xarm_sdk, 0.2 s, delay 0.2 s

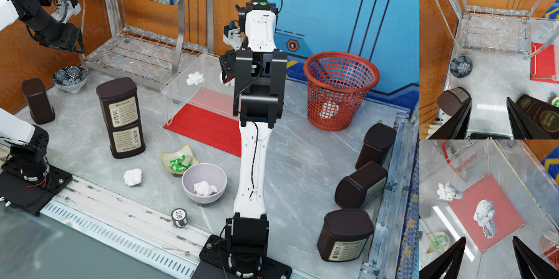R 430 -92 186, 24 35 -90, 81 -59 -2, 77. L 260 334 252, 58 5 -81, 8 -100 0, 57. Camera -437 -434 807, 66 32 -68, 44 -90 0
right.set_servo_cartesian([429.6, -91.9, 185.8, -178.9, -25.3, 53.4])
right.set_gripper_position(692)
left.set_servo_cartesian([259.5, 333.9, 252.2, -179.8, -35.5, 4.7])
left.set_gripper_position(508)

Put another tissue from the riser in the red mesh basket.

right.set_servo_cartesian([438.2, -65.2, 176.9, -181.2, -31.1, 55.1])
right.set_gripper_position(694)
left.set_servo_cartesian([259.4, 333.8, 252.2, -179.8, -35.4, 4.7])
left.set_gripper_position(513)
